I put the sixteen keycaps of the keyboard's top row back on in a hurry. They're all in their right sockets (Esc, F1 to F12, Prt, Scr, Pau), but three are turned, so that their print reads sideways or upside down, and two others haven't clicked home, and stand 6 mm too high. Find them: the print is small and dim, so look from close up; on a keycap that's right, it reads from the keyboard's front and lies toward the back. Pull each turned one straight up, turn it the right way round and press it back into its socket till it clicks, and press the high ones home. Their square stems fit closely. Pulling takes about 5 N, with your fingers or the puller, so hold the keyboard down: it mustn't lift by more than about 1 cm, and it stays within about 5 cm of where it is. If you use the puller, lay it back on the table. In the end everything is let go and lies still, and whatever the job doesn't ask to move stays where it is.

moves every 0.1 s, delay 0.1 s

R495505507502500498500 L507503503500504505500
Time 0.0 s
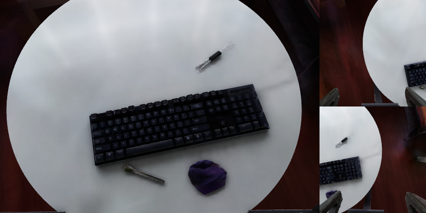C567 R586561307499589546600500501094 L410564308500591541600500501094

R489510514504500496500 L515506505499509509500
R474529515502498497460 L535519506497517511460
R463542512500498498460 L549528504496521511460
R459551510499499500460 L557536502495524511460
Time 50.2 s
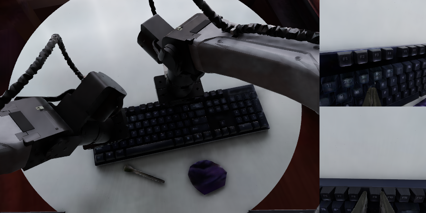C567 R510631312498600504598501520021 L479628295529592526593467516002

R501465499 L492510492495500505500
R501468500 L501493500500500501500
R508464500504500501500 L501485499
R515460500507500501500 L500478499
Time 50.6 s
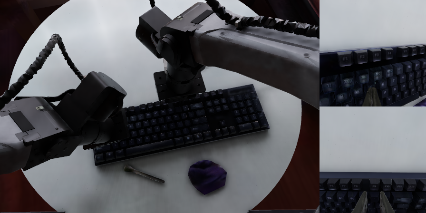C567 R510626312500600503598500520021 L479628294528592526593467516002

R531451501510500502500 L496468500501499504500
R547448500512500502500 L492462500503499506500
R559452499512500501540 L475455499504498511500
R562456500513500501540 L459451497505497515500
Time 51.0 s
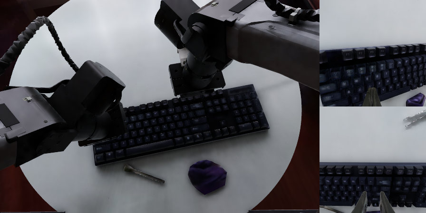C567 R519615312497599510598501519030 L478620295526593527593469517002

R561462499513498500540 L445450494505497518540
R560466500513497500533 L436451494505497520540
R559468500513497501524 L433459493505497522540
R559469501513497501508 L434464492504498523540
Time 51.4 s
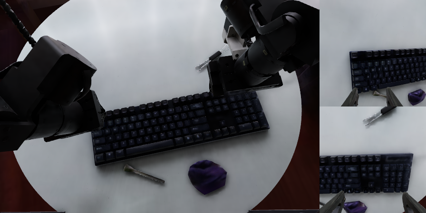C567 R541606311496598520599500517089 L465605295515593534596478518046

R556471501514496501500 L443471492503499522540
R551473501514495502500 L451475493503499520525
R539478501513494502500 L463481495503499516509
R529480502512493503500 L472485496503499512500
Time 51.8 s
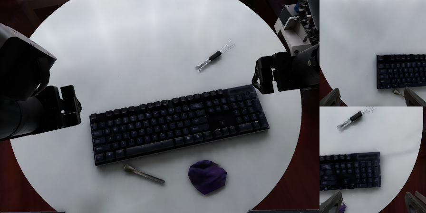C567 R562600311498595531599498513093 L450597293498593537598494519092

R515484502509493503500 L481488498502500508500
R508486503508493503500 L488489500502500505500
R500488503506494502500 L492490501502500503500
R497489502505495502500 L495490502503499502500
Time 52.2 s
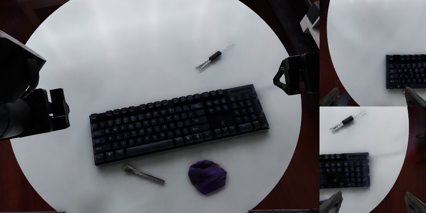C567 R570598311496593536599498516093 L446596292493593537598500519093

R495489502505497502500 L495490502503499502500
R495489502505498502500 L496491502503499502500
R496490502505499502500 L497495501
R496489502505499503500 L499498500
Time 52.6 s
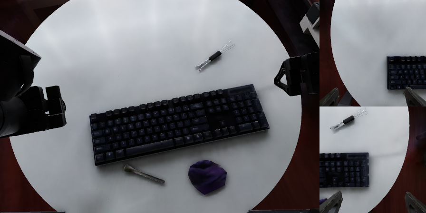C567 R570597311495593536598498518093 L445594293491592539598502519093

R496491502504499502500
R497494501502499502500
R498497501
R499498502
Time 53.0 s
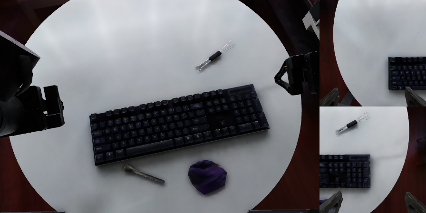C567 R569596311493592539598499519093 L444594293490591539598503520093

R500498502
R500498501
R500498501
R500498501
R500498502
R500498501
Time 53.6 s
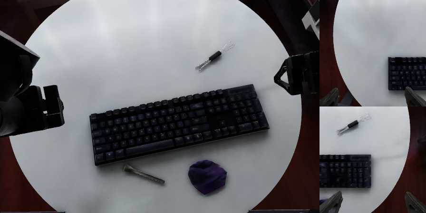C567 R568595311492592539598500520093 L444593293490591539598502520093

hold
hold
hold
hold
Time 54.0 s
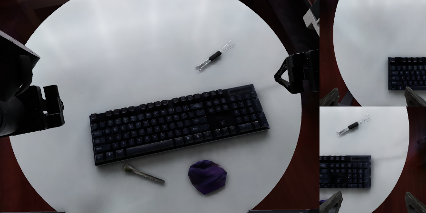C567 R568595312492591540598500520093 L444593293490591539598502520093

hold
hold
hold
hold
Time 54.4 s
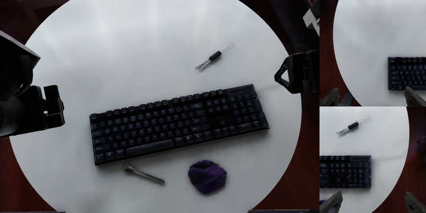C567 R568595312492591540598500520093 L444594293490591539598502520093

hold
hold
hold
hold
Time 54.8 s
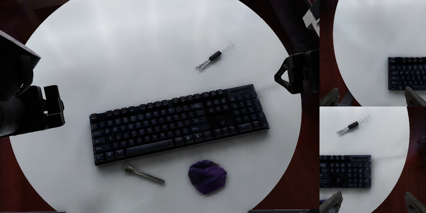C567 R568595312492591540598500520093 L444594293490591539598503520093

hold
hold
hold
hold
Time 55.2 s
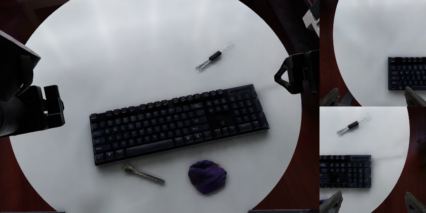C567 R568595312492592539598500520093 L444594293490591539598503520093

done
